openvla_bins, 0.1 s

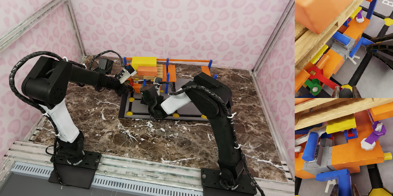R 18 -20 962, -8 -35 93, 95 25 18, 16. L -87 -52 930, 66 15 74, 51 63 -58, 17. Camera 746, 0 -67 -74

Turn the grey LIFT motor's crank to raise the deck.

126 127 128 128 128 128 34 128 128 128 128 128 128 32
